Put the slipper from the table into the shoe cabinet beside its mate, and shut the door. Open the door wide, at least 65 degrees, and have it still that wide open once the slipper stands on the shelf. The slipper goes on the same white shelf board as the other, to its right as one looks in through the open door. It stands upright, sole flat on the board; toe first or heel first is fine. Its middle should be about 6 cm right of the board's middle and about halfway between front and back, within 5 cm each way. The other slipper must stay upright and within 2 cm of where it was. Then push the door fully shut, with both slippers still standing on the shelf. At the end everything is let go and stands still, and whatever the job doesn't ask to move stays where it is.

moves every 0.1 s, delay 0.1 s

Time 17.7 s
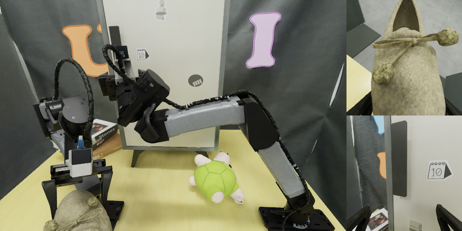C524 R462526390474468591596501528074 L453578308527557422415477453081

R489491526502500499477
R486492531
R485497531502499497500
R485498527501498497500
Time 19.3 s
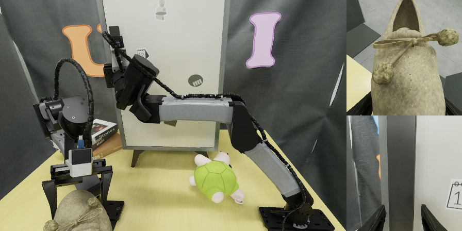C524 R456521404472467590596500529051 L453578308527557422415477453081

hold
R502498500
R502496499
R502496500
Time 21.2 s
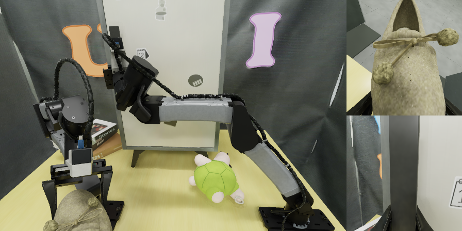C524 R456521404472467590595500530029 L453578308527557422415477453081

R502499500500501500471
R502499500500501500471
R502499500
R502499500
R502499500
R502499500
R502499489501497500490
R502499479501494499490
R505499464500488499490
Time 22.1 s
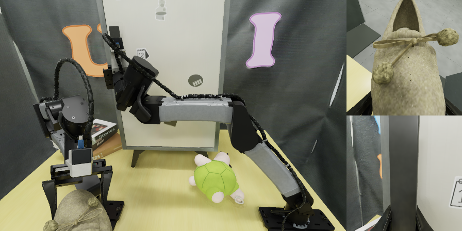C524 R456521403470466589595500532029 L453578308527557422415477453081

R507499452500484499490
R513499437500479499490
R518499428500476499490
R527499422500473498490
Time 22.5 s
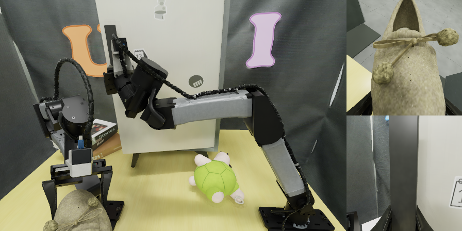C524 R458521384450466580585500553029 L453578308527557422415477453081

R533499422500473498490
R541499425500473499490
R546498428500473499490
R553498432500473499490
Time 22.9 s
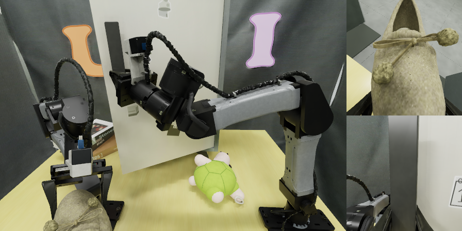C524 R468522359427467560563500577029 L453578308527557422415477453081

R558497436500473499490
R564497441501472499490
R568496445501472500490
R573496452501471501490
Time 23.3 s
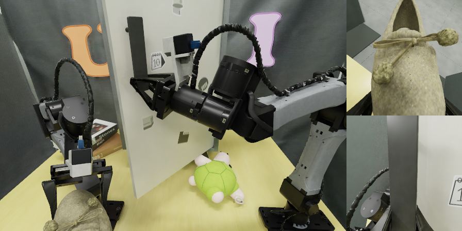C524 R487522338411469534535501594029 L453578308527557422415477453081

R576495457501471501490
R578495464501472502490
R578495470501472502490
R571494478501475503490
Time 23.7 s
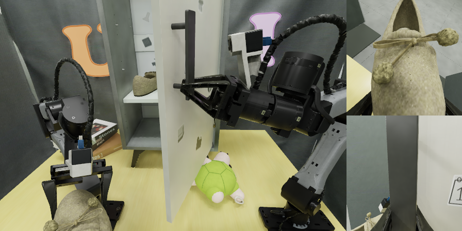C524 R511522325404471504504501600029 L453578308527557422415477453081

R562493483501478503490
R546493489501484504490
R534492493500488504490
R520492495500493505490
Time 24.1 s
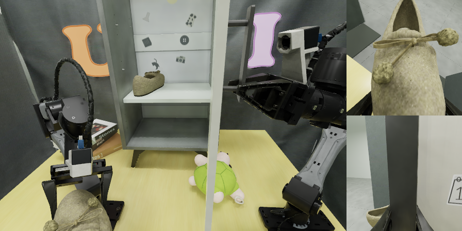C524 R527522321405472486485501599029 L453578308527557422415477453081

R511492496500496505490
R506491498500498505490
R505490499499499506490
R505490499499499506490
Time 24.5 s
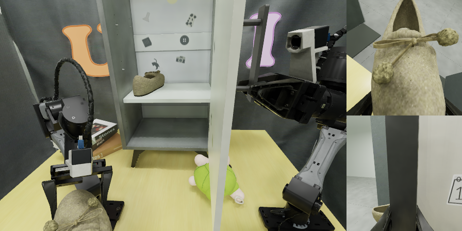C524 R529522321405472483482501598029 L453578308527557422415477453081

R505489499499499506490
R504490499499499506490
R504490499499499506490
R504490499499499506490 L505497506502495500490
R504490499499499506490 L509494513504489500490
R504490499499499505490 L517487525508479500490
R504490500499499505490 L525479536511470499490
R504490500499499505490 L530476545513463499490
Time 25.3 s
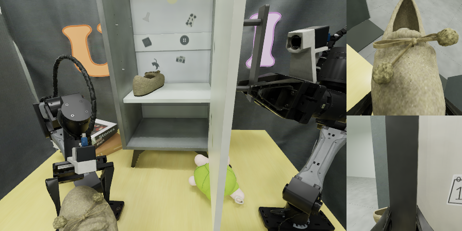C524 R529522321405472483482501598029 L456575313536561430422478441081

R504490500499499505490 L531480552516459501490
R504490500499499505490 L528485559517456503490
R504490500499499505490 L525486564517455503490
R504491499499499505490 L521485569515454502490
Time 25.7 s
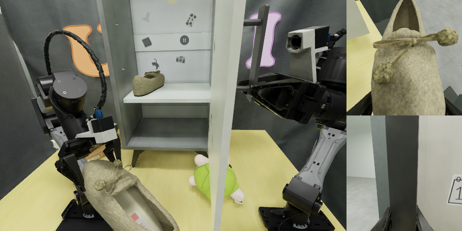C524 R529522321405472483482501598029 L463568325556569454449485415081

R504491499499499505490 L518482572515453501490
R503491499499499505490 L517477573514453499490
R503491499499499504490 L517474571514453497490
R504491500499499504490 L520469571514453494490
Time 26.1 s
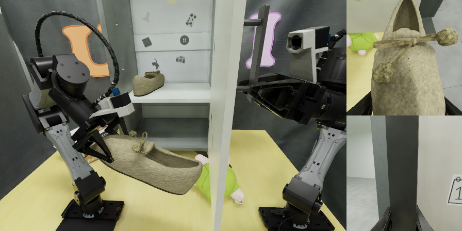C524 R529522321406471484482501598030 L468560343567573488491493401081

R504490500499499504490 L521465569514455492490
R504490500499499504490 L525460569515456489490
R503491500499499504490 L527457568515457488490
R504491500499499504490 L531456568516457488490
